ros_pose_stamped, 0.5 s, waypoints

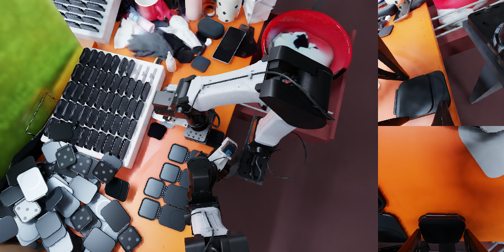R 175 -204 23, -23 0 -97, 1 -100 0, 55. L 122 -171 17, -3 -84 -54, -95 20 -26, 0. Camera 146 7 770, 11 -28 -96, -93 -36 0
right_pose: {position: {x: 0.1753, y: -0.2039, z: 0.0230}, orientation: {x: -0.993, y: -0.005, z: 0.117, w: 0.001}}
right_gripper: {position: 0.0548}
left_pose: {position: {x: 0.1218, y: -0.1714, z: 0.0166}, orientation: {x: 0.503, y: -0.717, z: 0.383, w: 0.292}}
left_gripper: {position: 0.0000}

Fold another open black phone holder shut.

right_pose: {position: {x: 0.1814, y: -0.2041, z: 0.0294}, orientation: {x: -0.991, y: -0.006, z: 0.134, w: 0.000}}
right_gripper: {position: 0.0789}
left_pose: {position: {x: 0.1180, y: -0.1805, z: 0.0433}, orientation: {x: 0.477, y: -0.714, z: 0.413, w: 0.304}}
